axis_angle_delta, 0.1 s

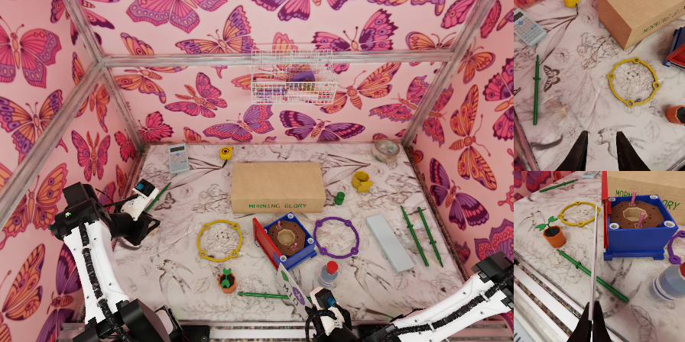R 48 -60 117, 70 51 -51, 54 -84 -9, 2. L 248 352 218, 54 -35 -77, -55 -84 0, 28. Camera -128 62 880, 64 1 -77, 0 -100 -1

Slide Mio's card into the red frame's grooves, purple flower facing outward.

right position: 0.8 -1.2 -0.4; rotation: -0.84 -0.53 -0.10 4.7; gripper: 0.0
left position: 0.0 0.0 0.0; rotation: -0.43 -0.75 -0.50 0.1
